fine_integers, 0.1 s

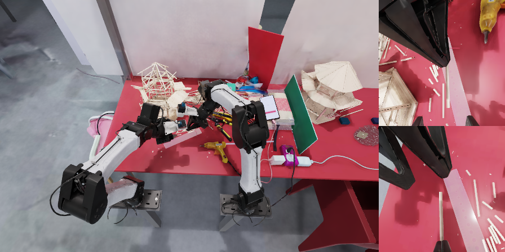R 296 25 114, -31 58 -75, 95 23 -22, 2. L 264 90 133, 48 -49 -73, -88 -25 -41, 40. Camera -196 -3 849, 57 3 -82, 6 -100 0
29597,2519,11416,-15895,-18692,-3281,179,26423,9021,13335,21588,-18782,11364,4031

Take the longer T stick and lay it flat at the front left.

28952,2261,12613,-15654,-18700,-3469,0,26871,8058,12633,21249,-18838,11601,4042
